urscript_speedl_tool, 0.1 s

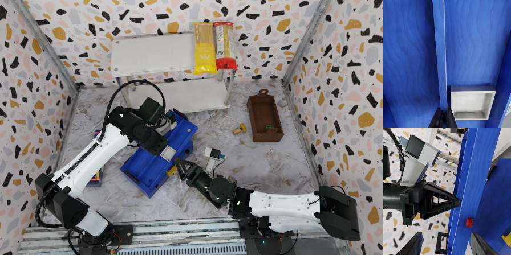R -36 714 307, -71 5 70, 29 93 23, 57. L -113 738 375, 27 95 16, 77 -11 -63, 6. Camera 949, 0 85 53, 100 0 0

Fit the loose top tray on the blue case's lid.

speedl(in_tool([-0.023, 0.020, -0.008, -0.12, -0.31, -0.68]), a=5) # right
rq_move(100) # right
speedl(in_tool([-0.015, -0.021, 0.007, 0.07, -0.04, -0.01]), a=5) # left
rq_move(255) # left
